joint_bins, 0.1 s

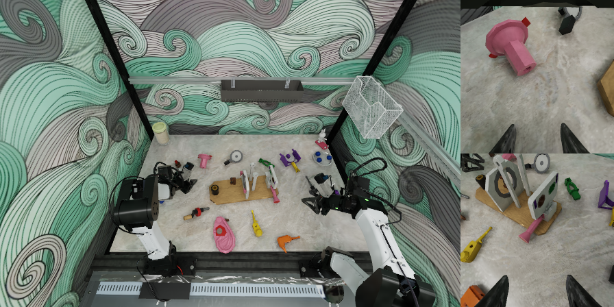R joints -18 56 39 -46 -46 -45, 239 -252 154, 52 59 -61, 68 -72 -12, 59. L joints 9 102 37 21 34 34, 396 270 38, 67 -46 -57, -61 -79 -8, 49. Camera -132 66 861, 65 1 -76, 1 -100 0

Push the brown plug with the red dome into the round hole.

123 127 128 127 123 123 161 132 133 129 128 132 124 133
